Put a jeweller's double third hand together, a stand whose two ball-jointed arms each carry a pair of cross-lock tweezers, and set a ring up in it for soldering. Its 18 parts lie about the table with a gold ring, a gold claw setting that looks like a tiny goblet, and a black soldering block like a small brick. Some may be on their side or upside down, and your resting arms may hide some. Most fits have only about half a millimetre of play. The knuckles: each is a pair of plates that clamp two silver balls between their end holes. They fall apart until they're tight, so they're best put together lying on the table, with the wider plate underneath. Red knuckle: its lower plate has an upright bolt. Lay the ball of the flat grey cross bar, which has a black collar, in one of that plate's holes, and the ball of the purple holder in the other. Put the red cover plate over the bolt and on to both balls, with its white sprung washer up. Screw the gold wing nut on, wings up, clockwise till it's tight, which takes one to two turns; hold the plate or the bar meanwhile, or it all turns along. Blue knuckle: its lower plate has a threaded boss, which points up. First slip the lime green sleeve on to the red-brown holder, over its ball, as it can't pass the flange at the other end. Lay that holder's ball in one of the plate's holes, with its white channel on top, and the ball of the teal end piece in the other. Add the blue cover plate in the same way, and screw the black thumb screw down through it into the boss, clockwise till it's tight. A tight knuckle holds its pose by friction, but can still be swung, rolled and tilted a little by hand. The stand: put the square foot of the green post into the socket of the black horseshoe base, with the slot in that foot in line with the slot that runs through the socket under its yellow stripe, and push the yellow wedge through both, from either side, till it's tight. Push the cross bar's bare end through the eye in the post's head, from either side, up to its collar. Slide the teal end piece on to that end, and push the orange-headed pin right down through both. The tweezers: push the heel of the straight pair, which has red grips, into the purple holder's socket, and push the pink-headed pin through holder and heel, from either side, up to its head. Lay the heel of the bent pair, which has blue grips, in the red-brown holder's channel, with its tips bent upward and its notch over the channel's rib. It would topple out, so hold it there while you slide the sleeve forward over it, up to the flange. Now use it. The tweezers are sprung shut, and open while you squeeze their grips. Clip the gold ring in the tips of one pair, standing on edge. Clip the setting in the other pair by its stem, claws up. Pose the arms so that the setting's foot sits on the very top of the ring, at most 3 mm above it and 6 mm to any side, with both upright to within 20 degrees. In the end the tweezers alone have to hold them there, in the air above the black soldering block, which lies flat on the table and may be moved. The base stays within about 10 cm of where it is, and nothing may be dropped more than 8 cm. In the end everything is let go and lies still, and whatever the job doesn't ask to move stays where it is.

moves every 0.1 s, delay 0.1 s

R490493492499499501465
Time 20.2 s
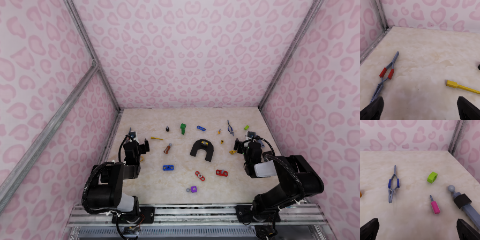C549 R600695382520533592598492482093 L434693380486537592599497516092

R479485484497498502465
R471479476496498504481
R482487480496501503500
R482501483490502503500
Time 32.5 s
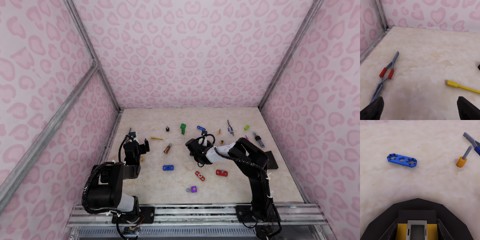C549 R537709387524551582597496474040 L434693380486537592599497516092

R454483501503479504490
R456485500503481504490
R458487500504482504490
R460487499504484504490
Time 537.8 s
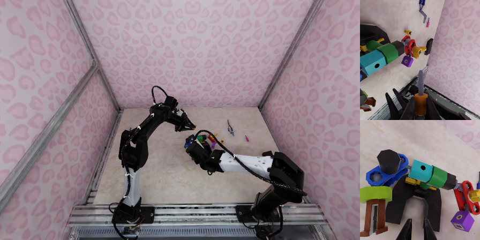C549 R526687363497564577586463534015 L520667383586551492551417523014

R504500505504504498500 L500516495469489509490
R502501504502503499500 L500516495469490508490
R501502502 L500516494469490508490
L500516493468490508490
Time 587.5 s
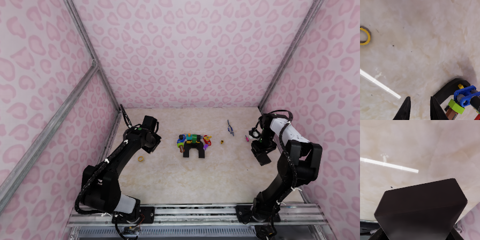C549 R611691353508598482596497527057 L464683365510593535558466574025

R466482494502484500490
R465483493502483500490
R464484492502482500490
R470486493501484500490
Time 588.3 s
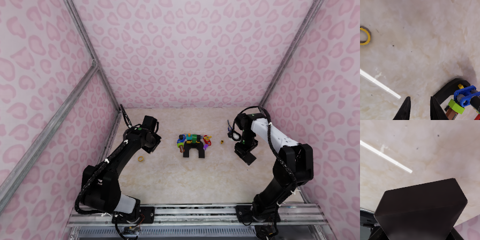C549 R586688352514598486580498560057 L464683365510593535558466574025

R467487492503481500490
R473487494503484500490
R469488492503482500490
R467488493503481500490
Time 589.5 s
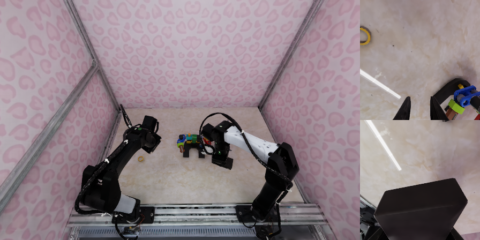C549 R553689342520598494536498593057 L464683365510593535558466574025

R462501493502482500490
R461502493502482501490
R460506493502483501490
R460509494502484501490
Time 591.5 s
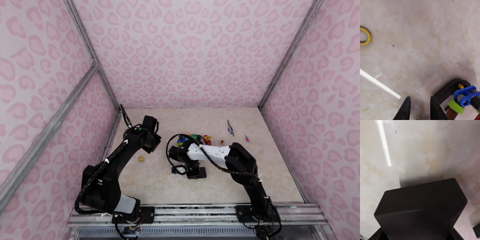C549 R521711334527596499496502600057 L464683365510593535558466574025

R491498504502497501490
R492495504502497502490
R493493504502497502490
R494493504502497502490
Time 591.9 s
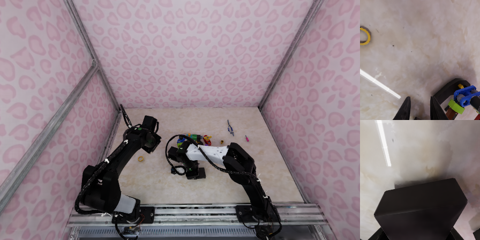C549 R520712335527596499495502600057 L464683365510593535558466574025

R494493504502497501490
R495494503502498501490
R497495502
R501498500
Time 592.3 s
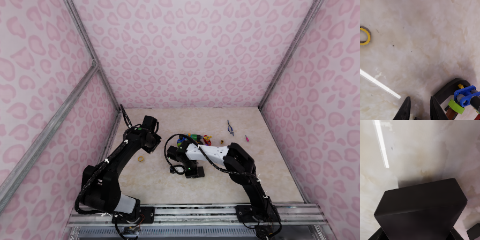C549 R518711336525597501493500600057 L464683365510593535558466574025

R502499499
R502499499
R502499499
hold
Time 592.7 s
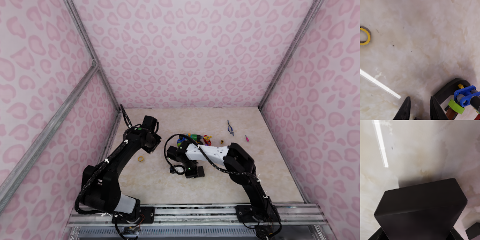C549 R518711336526597502493500600057 L464683365510593535558466574025

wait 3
R500503500
R500506500
R500508500
R500511500
R500514500
R501514500
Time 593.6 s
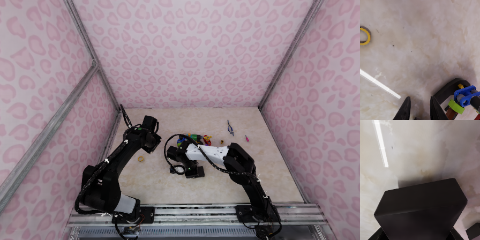C549 R518711336526597502493500600057 L464683365510593535558466574025

R501513500
R501511500
R501510499
R501510499
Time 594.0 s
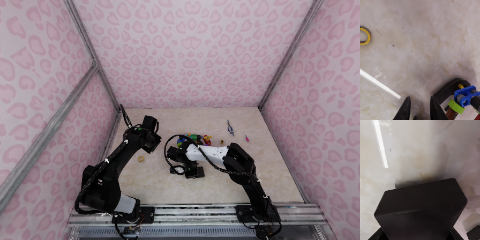C549 R518712336525597502493500600057 L464683365510593535558466574025

R501510499
R501509499
R500505500
hold
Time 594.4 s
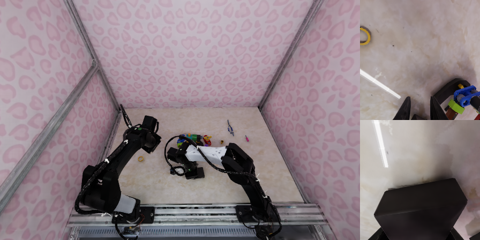C549 R518714336526597502493500600057 L464683365510593535558466574025

hold
hold
R500499500500500500514
R500500500500500500512
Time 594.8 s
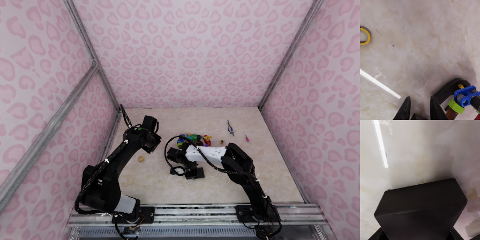C549 R518715336526597502493500600057 L464683365510593535558466574025

R500499500500500500511
hold
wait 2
R498490500
R495480499
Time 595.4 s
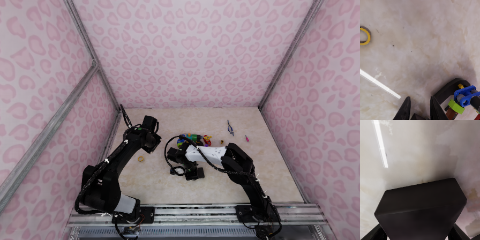C549 R518715336526597502493500600068 L464683365510593535558466574025

R492471499
R491467498
R497476497
R502487497
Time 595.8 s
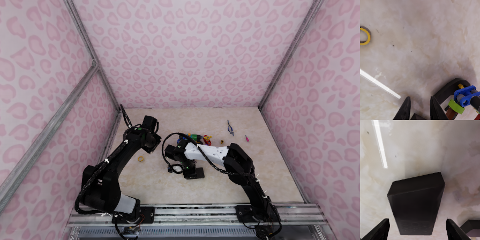C549 R515707336524597503492499600068 L464683365510593535558466574025

R505495497
R503496498
R501497499
R500497500
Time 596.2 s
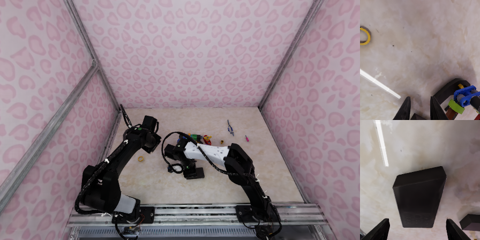C549 R516706335526597502492500600068 L464683365510593535558466574025

R500497500
R499497500
R499498500
R499498500
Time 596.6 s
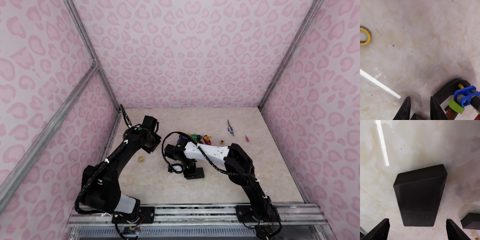C549 R516705335527596502492500600068 L464683365510593535558466574025

R499498500
R499498500
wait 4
L489505509501506503500
L478510519503512506500
L477511521503514507500
L474513524504518508500
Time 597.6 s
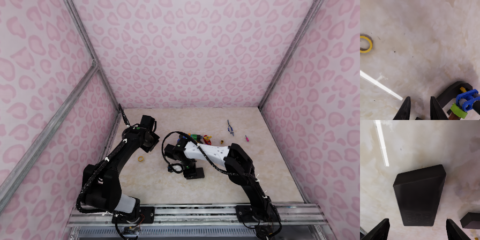C549 R516705335526596502493500600068 L460685368509593536561467572025

L474513524505521509500
L475510523506519508500
L473512522506521509500
L471513522506522509500
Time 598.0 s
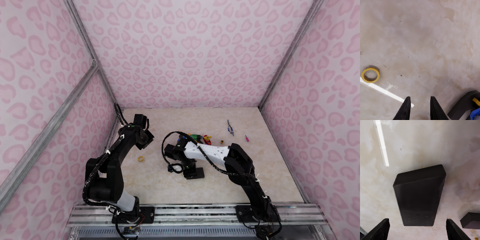C549 R516705335526596502493500600068 L451689374507593537573470562025

L473513519506520509500
L470515518505521510500
L469515517506522510500
L470513517506520510500
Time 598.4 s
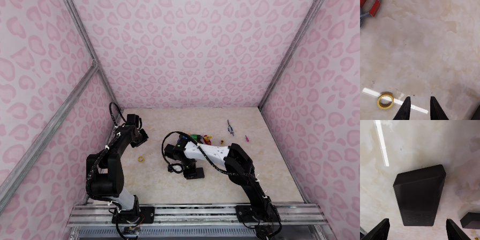C549 R516705335526596502493500600068 L441692379505591540584474548025

L467514515506520510500
L466514514506522511500
L469513513505520511500
L467515511505520512500
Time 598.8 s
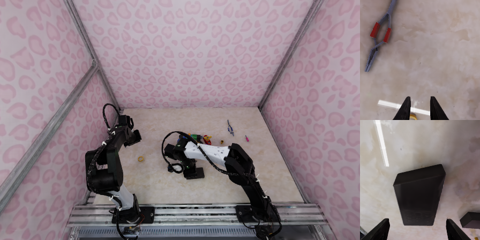C549 R516705335526597502493500600068 L429696383503590543592481534025

L469514510505520512500
L468513509505519511500
L478510507504515508500
L483508506504514507500
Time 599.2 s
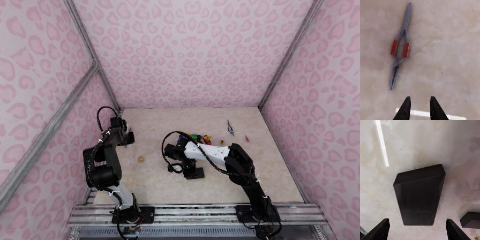C549 R516705335526597502493500600068 L418700385500589545598490520025

L486507505504513506500
L485508504504511505500
L486509503503509505500
L490508503502509504500
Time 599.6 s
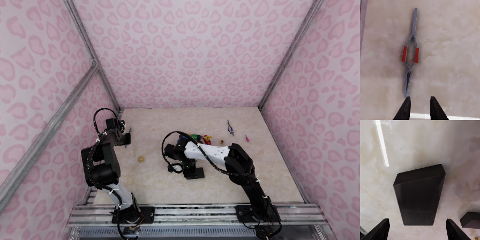C549 R516705335526597502493500600068 L413701385499588547599495511025

L492507504502508503500
L492506503502507503500
L491506503503506503500
L491505504503506503500
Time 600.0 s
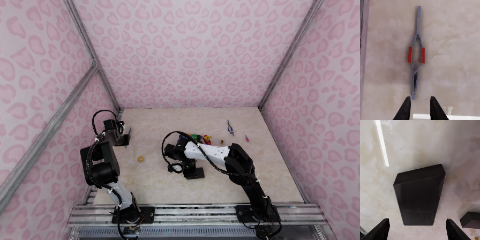C549 R516705335526597502493500600068 L410703385498588548600499505025

L493505503502505502500
L496505503502505501500
L499504503502504500500
L500503503502503499500
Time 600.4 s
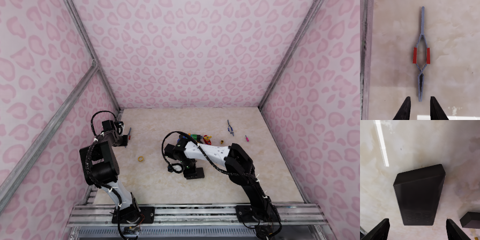C549 R516705335526597502493500600068 L408703385498587549600501503025

L500504503501503499500
L500504502
L500503502
L500501502
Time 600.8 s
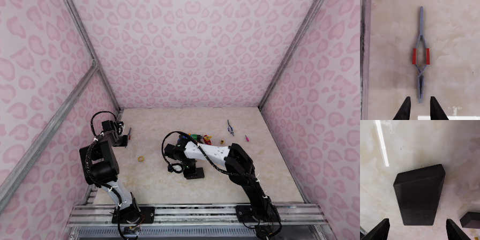C549 R516705335526597502493500600068 L408704386499587549600501501025

hold
hold
hold
hold
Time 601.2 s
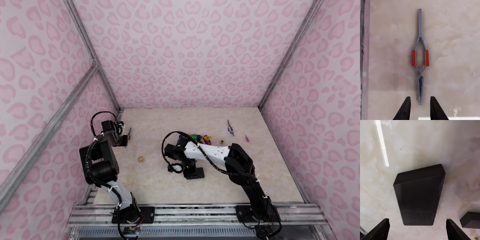C549 R516705335526597502493500600068 L408704386500587550600501500025

hold
L500508504
L501514508
L501517510
L502515511
L501509511
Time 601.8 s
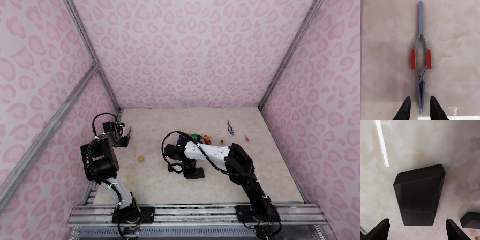C549 R516705335526597502493500600068 L408709387500588548600500500025

L501506511
L501505510
L502504510502500500500
L502504510
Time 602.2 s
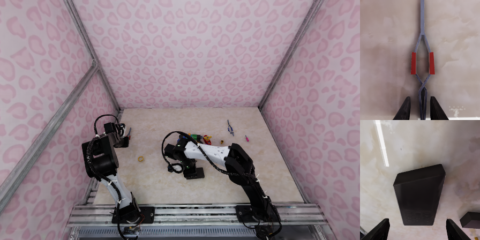C549 R516705335526597502493500600068 L407713389500587549600500499025

L502502509
L503500509
L503499509
L504499508
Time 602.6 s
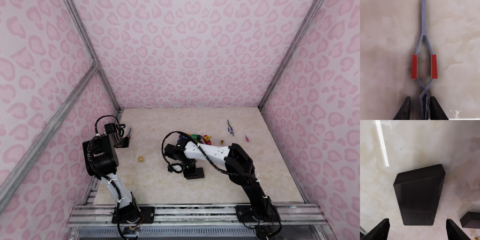C549 R516705335526597502493500600068 L407715390500587549600500499025

L504499507
L504499505
L504499505
L504499504
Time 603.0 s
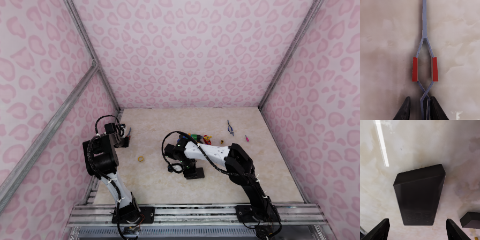C549 R516705335526597502493500600068 L407715391500587550600500499025

L504499504
L502499502
hold
hold
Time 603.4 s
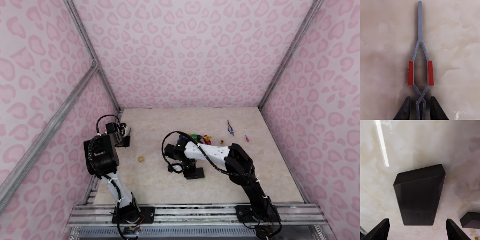C549 R516705335526597502493500600068 L408715392501586550600500499025

L499499500500499500474
L499499500500499501474
L499499500500500501490
L499499500500500501490
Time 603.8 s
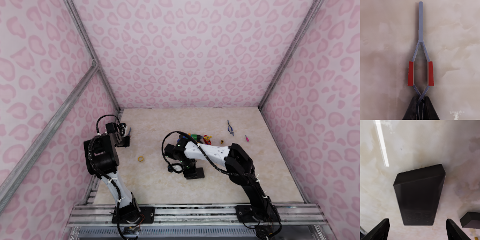C549 R516705335526597502493500600068 L408715392501586550600500500011

L499499500500500501490
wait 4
R506500505504501506500 L501484500
R512499509507502513500 L502469501
R512498510508502513500 L502467501
R505496515510502516500 L510458504502502500490
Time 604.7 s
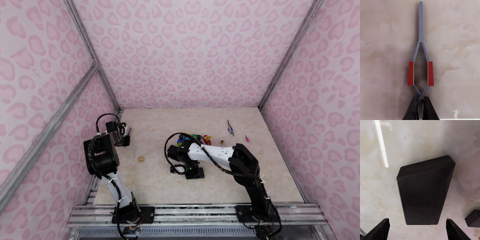C549 R520705334523597504493498600068 L408712392500587549600500500011

R499499519511502518500 L517455504502503500490
R504503517511501517500 L523453505501503500490
R504501519511502517500 L529456503500504499490
R501499520512501518500 L533461500500504499490
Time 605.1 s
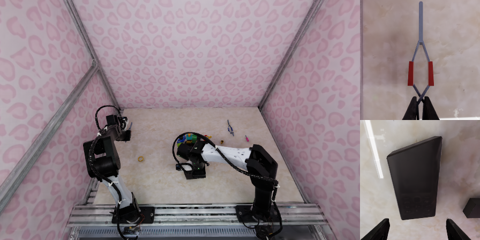C549 R525703336509599511497489599068 L413701395501587550600501496011

R501499520512501518500 L537466497500504499490
R498499516510501514500 L526476495
R497498517510501514500 L527477495500502500490
R497498517511501516500 L529476495501502500490
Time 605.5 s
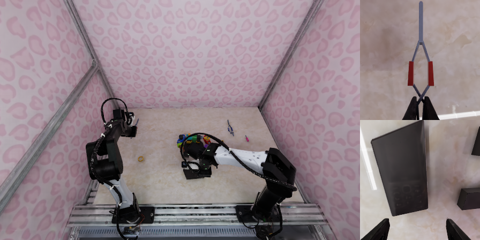C549 R529703339497598520502480598068 L424694395505587548599501489011

R503499517511501517500 L537473495502504500490
R500497516509501514500 L529474497503503500490
R497495517510500515500 L528475496503503500490
R496496517510500516500 L529477494503502500490
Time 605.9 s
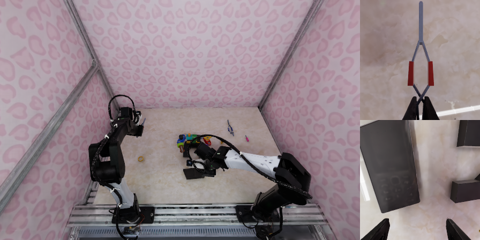C549 R533702341487595528507472596068 L435690394507588547599501484011

R502497515511500517500 L536477492502503499490
R498495515509500514500 L529480493503503499490
R495493516510500516500 L529481491503503499490
R495493516510500517500 L529482490503503499490
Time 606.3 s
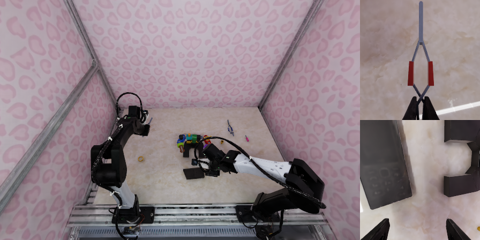C549 R536702343478591535511466593068 L446686392509588547598501478011

R502494516511500518500 L536482487502504499490
R497492514510500515500 L529486489502503499490
R495490516511499516500 L528488486502503499490
R496490516511499517500 L528489484502503500490
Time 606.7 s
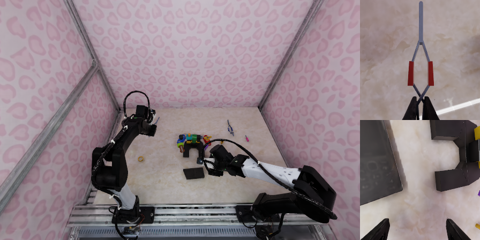C549 R540702345469585542518461591068 L457683390513587547596501472010

R501490516512500519500 L534489480501504500490
R498489515510500515500 L527492483501503499490
R495487516512499516500 L525495481501503499490
R496486516513498517500 L525497478501503499490
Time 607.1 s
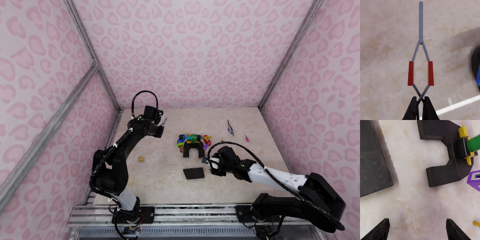C549 R543702347461578549524458587068 L468680386516587547594502466010

R503488516513499519500 L531497475501504500490
R499486514512499515500 L525495481501503499490
R496482515513498516500 L523495480502503499490
R497481515514498517500 L522498477501502499490
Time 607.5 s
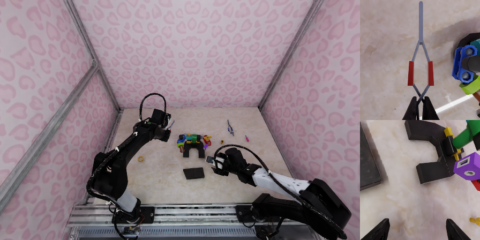C549 R547702349454570555532455584068 L478680380519587546591502460011

R502483516515499519500 L528499473502504499490
R500484514513499515500 L523497479502503499490
R498480514514498516500 L520498480502503499490
R499478514515498517500 L520499479503503498490
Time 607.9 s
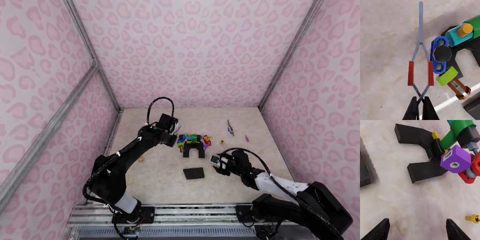C549 R550702351447560560539454580068 L487681372521587544589502454011

R505481514516499518500 L526501473503504498490
R502484511513498514500 L521498479503503498490
R495481509511497511500 L520498480504503497490
R491478508510496508500 L519500479504503497490
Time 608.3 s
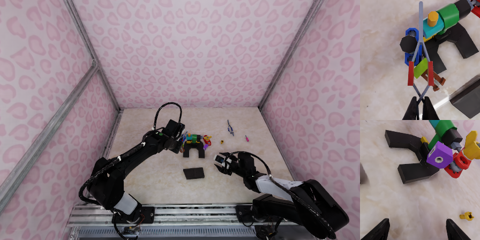C549 R553701353443549566545452575068 L495682364524587543585502448011

R493483506508497506500 L523504472504504497490
R495488504506498505500 L519501479504503497490
R496490504505499504500 L517503480504502497490
R497492503504499503500 L516505479504502496490
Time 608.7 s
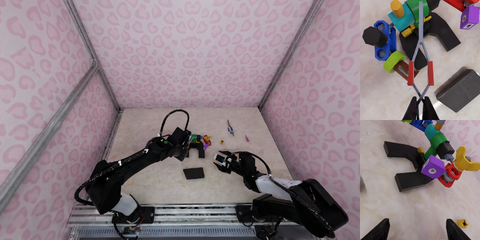C549 R552698354439544566545450574068 L502684355527587541581503442010

R498494502503500503500 L518509473504503496490
R500497501 L515505479504503496490
R500499501 L511507484504502496490
L508509488504501495490
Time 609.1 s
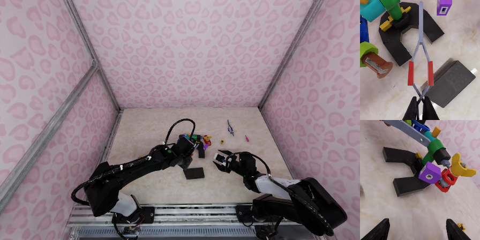C549 R551697355438540567546449573068 L507689346530587540577503437011

L507512486504501496490
L508510486504501496490
L508506491504500495490
L506502495504499495490
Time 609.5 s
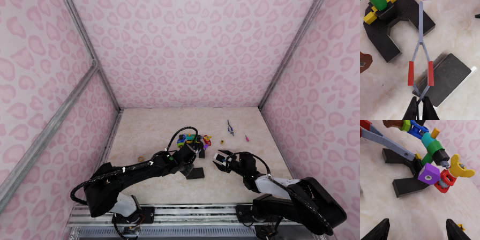C549 R551696355437540567546449573068 L509694340531586540575503434011

L505501501504499496490
L505500504503499496490
L505502506503499497490
L505506505502499498490
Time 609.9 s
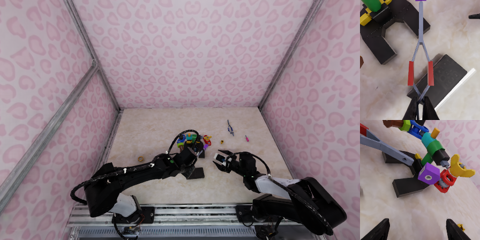C549 R551696355437540567546449573068 L511695340534585541575502434011

L505509505
L504510505
L503507504
L501503503
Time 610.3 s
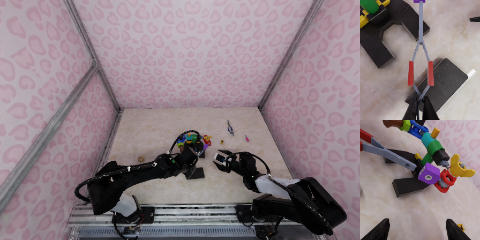C549 R551696355437540567546449573068 L513697341534584541575502434011

L500502502
L499502501
L499502501
L499502501
